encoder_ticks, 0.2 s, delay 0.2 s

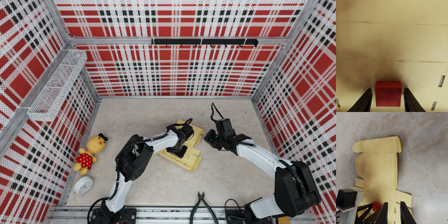R joints 21 88 54 -21 -7 54, 352 -150 110, 50 32 -81, -37 -76 -53, 18. L joints -44 123 89 -49 -3 -16, 313 13 18, 11 -4 -99, -47 -88 -1, 46. Camera -96 57 911, 62 1 -78, 1 -100 0
2284,3048,2661,1813,1973,2660,18,1542,3448,3061,1487,2016,1870,46

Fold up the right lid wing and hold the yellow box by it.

2284,3048,2661,1813,1973,2660,18,1543,3432,3082,1456,2017,1869,46
